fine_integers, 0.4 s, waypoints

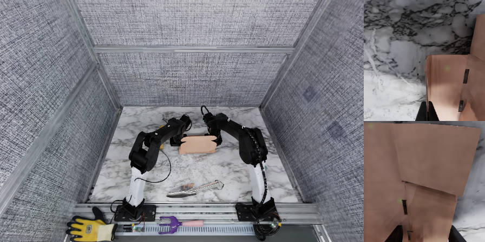R 375 -118 19, -8 2 -100, 4 -100 -2, 49. L 372 91 35, 12 0 -99, 4 -100 1, 2. Camera -124 72 881, 64 0 -77, 0 -100 0
37548,-11829,1936,-31156,-688,1225,4885,37222,9121,3519,31282,634,1837,175

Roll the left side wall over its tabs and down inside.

36980,-12503,2938,-31467,-595,1086,4916,37121,9502,3516,31538,604,1861,0
